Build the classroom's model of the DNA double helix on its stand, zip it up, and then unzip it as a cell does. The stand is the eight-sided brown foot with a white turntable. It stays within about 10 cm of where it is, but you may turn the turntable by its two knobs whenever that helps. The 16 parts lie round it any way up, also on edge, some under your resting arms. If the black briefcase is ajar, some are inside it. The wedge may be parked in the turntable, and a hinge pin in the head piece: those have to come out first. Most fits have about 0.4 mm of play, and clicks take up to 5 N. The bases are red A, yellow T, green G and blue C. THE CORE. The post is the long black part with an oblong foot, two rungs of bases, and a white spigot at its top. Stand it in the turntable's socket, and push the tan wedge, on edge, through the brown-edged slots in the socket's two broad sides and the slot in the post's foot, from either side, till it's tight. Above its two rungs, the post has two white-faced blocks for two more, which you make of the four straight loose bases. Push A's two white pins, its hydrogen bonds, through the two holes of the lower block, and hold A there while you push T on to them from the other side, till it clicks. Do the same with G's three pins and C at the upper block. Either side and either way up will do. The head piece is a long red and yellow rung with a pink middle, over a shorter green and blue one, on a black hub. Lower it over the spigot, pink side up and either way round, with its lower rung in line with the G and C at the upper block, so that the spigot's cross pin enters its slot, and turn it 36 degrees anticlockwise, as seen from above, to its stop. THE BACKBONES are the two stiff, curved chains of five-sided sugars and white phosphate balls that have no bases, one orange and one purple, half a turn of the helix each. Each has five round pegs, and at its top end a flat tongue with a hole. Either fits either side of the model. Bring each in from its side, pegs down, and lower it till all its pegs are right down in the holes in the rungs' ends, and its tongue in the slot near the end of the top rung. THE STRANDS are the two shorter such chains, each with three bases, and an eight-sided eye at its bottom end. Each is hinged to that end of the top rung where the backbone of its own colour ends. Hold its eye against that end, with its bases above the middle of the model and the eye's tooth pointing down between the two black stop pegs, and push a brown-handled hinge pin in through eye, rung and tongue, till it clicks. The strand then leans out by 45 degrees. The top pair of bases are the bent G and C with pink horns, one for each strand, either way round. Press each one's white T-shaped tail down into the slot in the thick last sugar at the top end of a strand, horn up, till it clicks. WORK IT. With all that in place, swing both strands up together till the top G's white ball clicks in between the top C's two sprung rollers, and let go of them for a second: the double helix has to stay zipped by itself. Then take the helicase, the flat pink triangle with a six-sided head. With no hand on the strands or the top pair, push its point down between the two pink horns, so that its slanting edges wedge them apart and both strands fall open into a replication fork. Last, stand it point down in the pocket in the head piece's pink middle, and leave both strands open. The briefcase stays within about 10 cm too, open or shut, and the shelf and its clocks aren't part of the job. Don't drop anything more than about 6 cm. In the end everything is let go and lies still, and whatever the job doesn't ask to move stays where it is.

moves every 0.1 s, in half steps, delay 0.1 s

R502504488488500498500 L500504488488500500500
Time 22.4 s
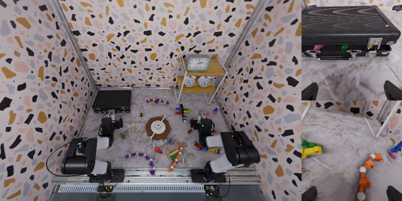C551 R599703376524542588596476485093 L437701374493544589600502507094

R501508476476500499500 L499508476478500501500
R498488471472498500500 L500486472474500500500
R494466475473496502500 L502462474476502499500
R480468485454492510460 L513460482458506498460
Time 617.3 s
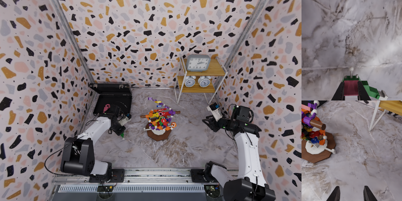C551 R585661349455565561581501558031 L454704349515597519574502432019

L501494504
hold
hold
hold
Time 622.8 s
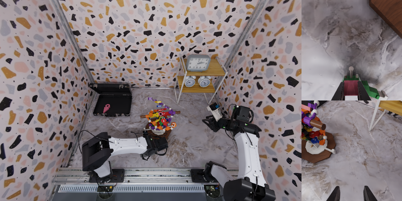C551 R585661349455565561581501558031 L498711317492596526598503521019

L506512503506498499490
L508514503508498499490
L508512501508498499490
L508508501506500499490
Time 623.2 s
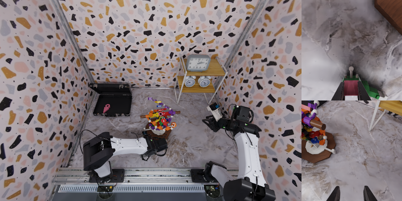C551 R585661349455565561581501558031 L497714318490595528597504523019

L508502499
L506500499
L506500499
L507500497
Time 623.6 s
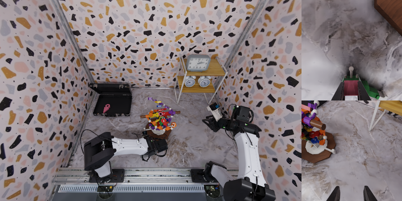C551 R585661349455565561581501558031 L498714318490595530597503523019

L505502497
L502500498
L502500498
hold
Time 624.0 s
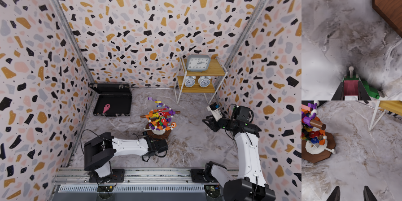C551 R585661349455565561581501558031 L498714318491595531597502523020

hold
L500500498498500498516
L500502498498500500516
L500500498498500500514
hold
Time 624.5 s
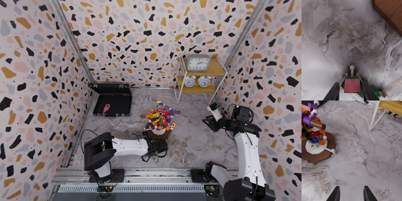C551 R585661349455565561581501558031 L498714318491595531597502523034

hold
hold
R469494493488502512506 L501484496503502494500
R435490487475506523506 L499470494505504491500
R398476477470498528500 L501460490506506485500
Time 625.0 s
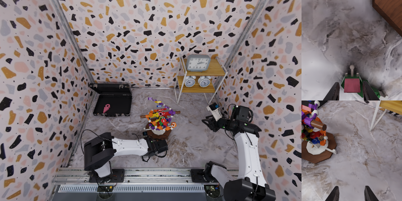C551 R583662349453565560581505558035 L498714317492595531597501522034

R387462472470496528500 L501456490507506483500
R386452463472492526500 L497454477502516484500
R389452458472492524500 L493454467498526488500
R392452448473490520500 L470444486487536494500
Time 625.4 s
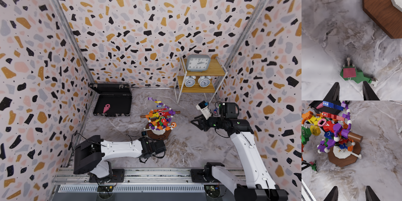C551 R563657344440566545573522565036 L499707315502594533598491519034

R395452440473488518500 L448436511480540499500
R417460448476490515500 L442440526482534499500
R437468459478494511500 L452442525486530496500
R450474469479498507500 L467444517491532493500
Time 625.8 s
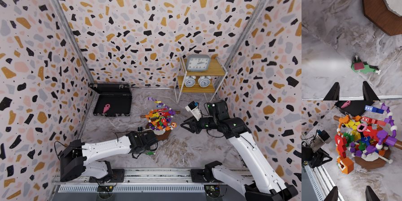C551 R545649333429564529561537570036 L491698318509596525599489506034

R450474470481500507500 L471446518491532491500
R447480488477504505500 L473448522496532487500
R447486504473508502500 L476450525500534484500
R445492520472512498500 L478450525503538482500
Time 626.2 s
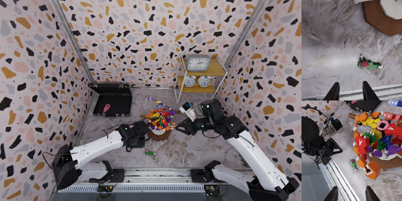C551 R536646329426565519558547566036 L485692322515597520599485497034

R444494522472512498500 L482448530507540481500
R443496520474514496500 L482446540515542478500
R443496520476514497500 L479444546522546475500
R441502518474516496500 L479442547528552472500
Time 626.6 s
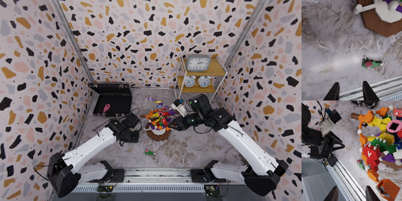C551 R526647331429569512562554557036 L478687328525595519596478485034

R441504520473518494500 L483438550533560470500
R419514519467522491500 L463420561554568474500
R396522517463524489500 L441402574574572474500
R382544503462524484500 L415394573587558484500
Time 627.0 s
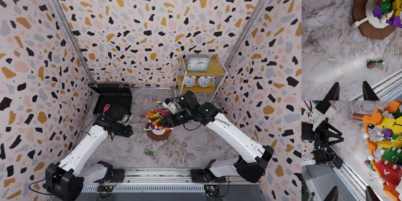C551 R516649333432573506567559545036 L470681336538589524590471467034

R381556495462526480500 L407392567592548495500
R389564482469524479500 L418404549582534504500
R394564477475522480500 L426414538571524510500
R419558476482516481500 L446428526559520513500
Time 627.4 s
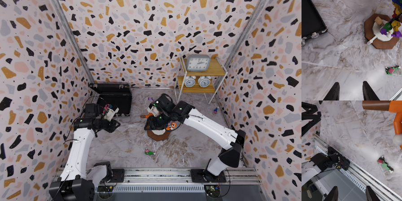C551 R495661328442581493577557527036 L450669345543575550585485449034

R436548479488512486500 L457434520551516511500
R465526493495510491500 L479446517539516510500
R481508503501510496500 L496454514529514506500
R488498510504506501500 L506460513524512503500
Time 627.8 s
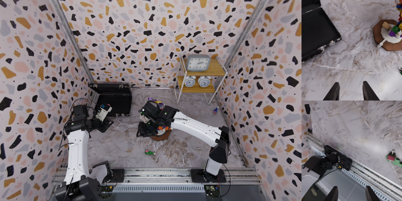C551 R488668324447584489582554520036 L444666346542570557583495445034

R490496511504504501500 L506464513522510501500
R491498509 L505466511520508501500
R491498507 L505466511520506501500
R493500507 L503470510516504500500
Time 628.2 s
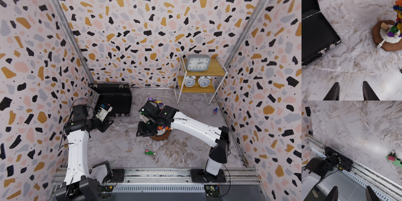C551 R488667325447584491582554519036 L444664347544568559582498442034

R493502503 L501478508512502502500
R496504501 L499490506
hold
hold
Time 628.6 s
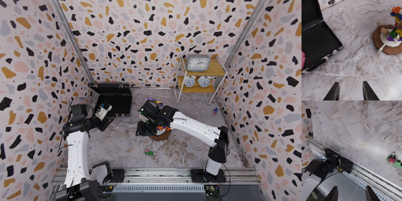C551 R487667325447584492582554519036 L445661348544565562581501441034

hold
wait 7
R488516488497502495500
R473532478493502491500
R472544472494502487500
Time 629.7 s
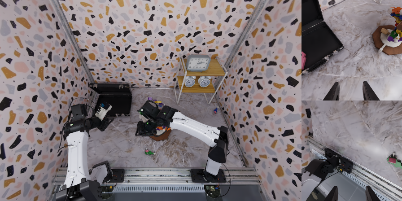C551 R486669324448585491583553519036 L445661348544565562581502441034

R477546475494502487500
R489540478496504485500
R493536481498506488500
R498534486498504488500
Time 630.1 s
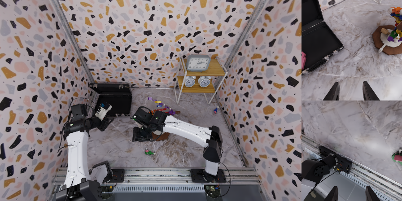C551 R482676319454588488586547518036 L445661348544565562581502441034

R502530488500502488500
R507528495500502488500
R511528495500504488500
R511530494500504488500
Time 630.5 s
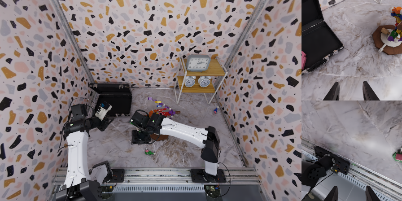C551 R481679317457590488588544518036 L445661348544565562581502441034

R513530492500504486500
R515536492500502484500
R517542492499502482500
R523542493499502482500
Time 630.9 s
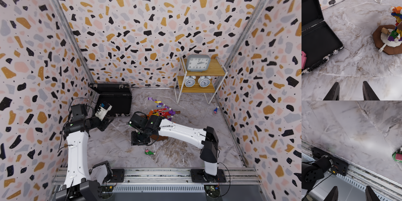C551 R481681316459591489589542518036 L444661348543565562581502442034

R529542496501502480500
R531540494501502480500
R531540496501502480500
R531542494501502478500
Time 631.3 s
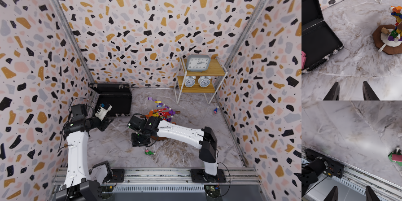C551 R482684316464593491591538518036 L445661348544565562581502442034

R533544495501502478500
R537546497501502476500
R542546500504502474500
R556558504507502467500
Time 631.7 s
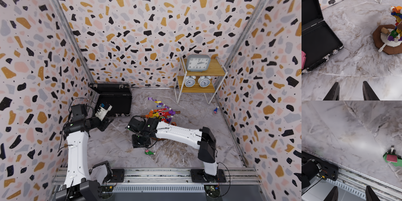C551 R484689316470595493593531519036 L445661348544565562581502442034

R566564504508500461500
R566564502508498461500
R564558501507498463500
R559550500505498466500
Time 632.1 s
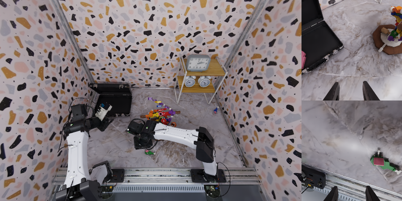C551 R489696317482598497596518519036 L445661348544565562581502442034

R555542500504498470500
R551536499504496474500
R547532499501496476500
R543528498501496478500
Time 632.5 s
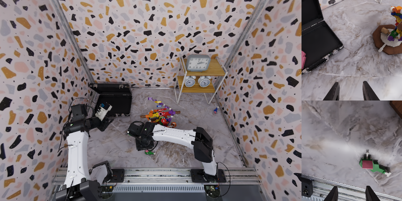C551 R493699317489599499597511520036 L445661348544565562581502442034

R543528498501496478500
R545528496501498478500
R545530494499498478500
R541526494499498480500
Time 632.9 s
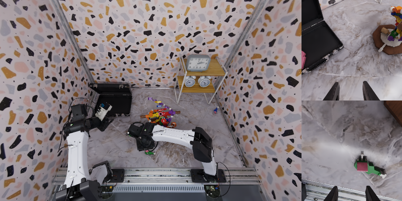C551 R495701318493600500598507521036 L445661348544565562581502442034

R535520495499498482500
R533516495498498484500
R531514494498498484500
R531514494498498486500
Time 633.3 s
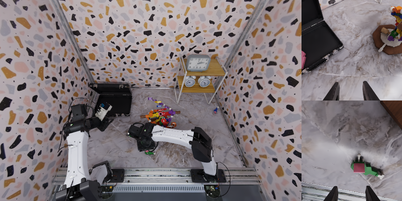C551 R496702318495600500598505520036 L445661348544565562581502442034

R529514494498498486500
R527512496500498488500
R519508497499498490500
R512504498
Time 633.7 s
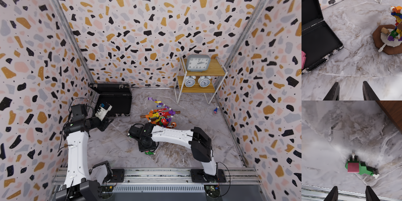C551 R498704317499600500598501521036 L445661348544565562581502442034

R504500499
hold
hold
hold
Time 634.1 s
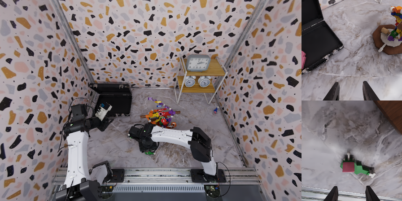C551 R500704317502600500598498522036 L445661348544565562581502442034

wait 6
R488516502497500506500
R481528503495500507500
R477538505495498509500
R487544504493500505500
R496540501492500503500
R498532502494502501500
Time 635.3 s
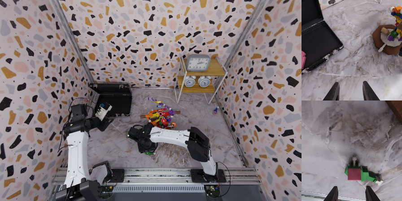C551 R498708317500600499597500523036 L445661348544565562581502442034

R501528504494502501500
R503526505494502501500
R505528505494504499500
R507528507494504499500
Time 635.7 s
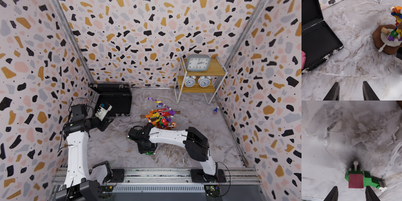C551 R497711317500600497597500523036 L445661348544565562581502442034

R505526505494504499500
R505520505494504499500
R503514505
R504510503
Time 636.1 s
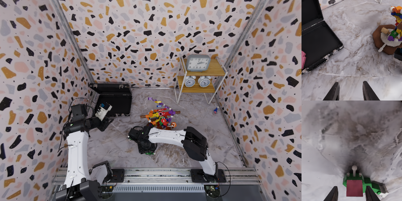C551 R498714317501600496597499523036 L445661348544565562581502442034

R503508505
R503508505
R504508503
R504506501
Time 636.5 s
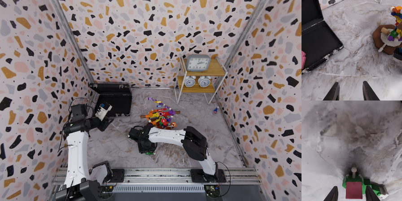C551 R498714318501600495598500522036 L445661348544565562581502442034

R502504498
hold
hold
hold
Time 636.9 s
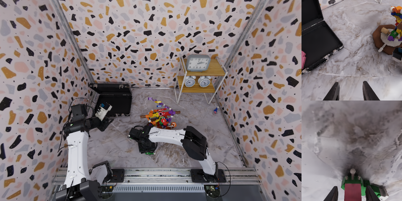C551 R498715318501600494598500521036 L445661348544565562581502442034

hold
R500500500500500500464
R500500500500500500464
R500502500500500500482
R500502500500500500482
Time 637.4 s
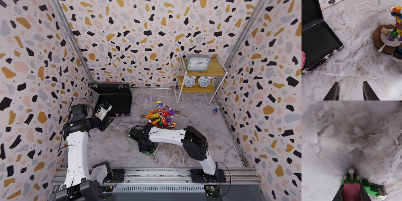C551 R498715318501600494598500521019 L445661348544565562581502442034

R500502500500500500482
R507488497499500496490
R515472494497500493490
R511458495
R502444498500500500490
R492434503
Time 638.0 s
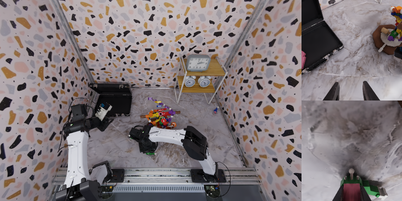C551 R500713317504600493598498521019 L445661348544565562581502442034

R492432503503500507490
R493440503503500505490
R498452502
R500460500
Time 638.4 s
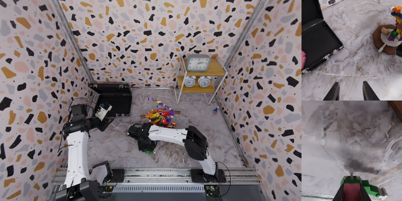C551 R498708318503600493598498521019 L445661348544565562581502442034

R500464500
R498464502503500507490
R496468501503500507490
R496472501503500507490
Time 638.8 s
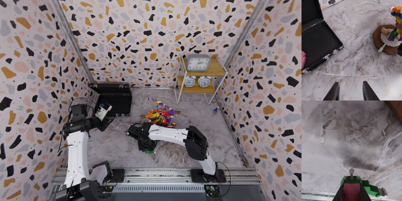C551 R499707318503600493598498521019 L445661348544565562581502442034

R496482501
R500494502
hold
hold
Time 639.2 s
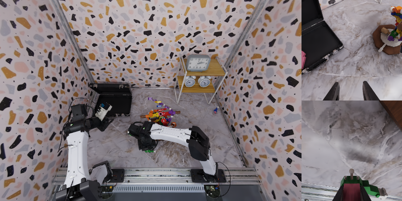C551 R498704318501600494598501521019 L445661348544565562581502442034

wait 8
R492498473509504493490 L501510535510494518500
R483492447516510488490 L504522569519488537500
R505438464542508492490 L539528580528492542500
R528384490563502495490 L561522584539492540500
R560342533574502503490 L582512562542494528500
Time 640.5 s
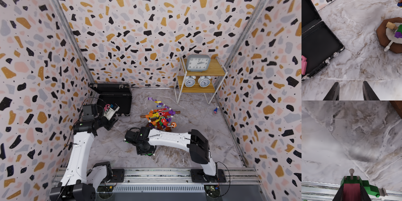C551 R497701312504600505597495522019 L452668353537568563577515438034

R579320558578504507490 L594502546546496519500
R590328560574508509490 L581490530541496510500
R594348550568508506490 L564484521534494501500
R580388534554506502490 L548476519533492497500
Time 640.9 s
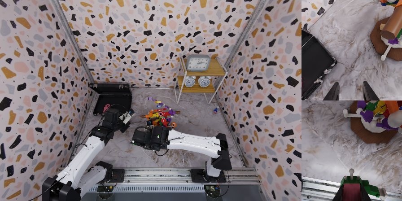C551 R509669319494590543598498519019 L472675354537563569568532434034

R563414525544506502490 L546474517531492494500
R549430523536504501490 L549476507529494494500
R541434522534504503490 L548476501525496492500
R533440523530502504490 L536476499523496491500
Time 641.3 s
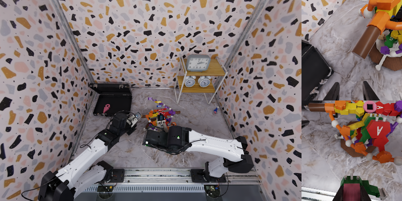C551 R518655322492580559599498516019 L481676352539556573566538435034

R527446526527500506490 L526476502520494491500
R522454527524500503490 L521474505520494491500
R520460529522502503490 L522476503518494490500
R512470532516502504490 L520478503516494490500
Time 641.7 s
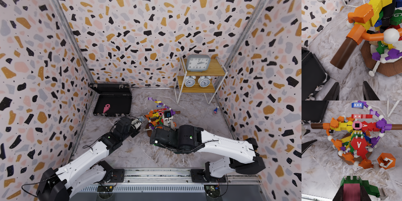C551 R523648324489574567599499517019 L486677350541552575566540436034

R505480533512504504490 L518476501516494490500
R501486533510504503490 L516474502516494490500
R499488532508502501490 L516474502516494490500
R497490524508502501490 L514474502514494488500
